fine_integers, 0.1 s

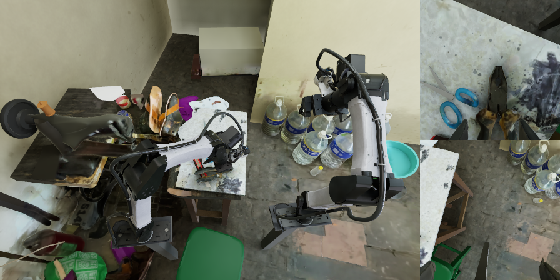R 275 -347 326, 49 2 -87, 1 -100 -1, 92. L 229 -31 81, 18 -21 -96, -97 -20 -14, 45. Camera -200 50 905, 56 -3 -83, -10 -99 -3
27467,-34731,32634,-30262,-89,-7863,9180,22939,-3058,8053,23583,-19597,4209,4462

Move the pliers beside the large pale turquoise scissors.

27482,-34724,32655,-30255,-94,-7880,9180,23391,-4391,7648,23698,-19529,4572,4572
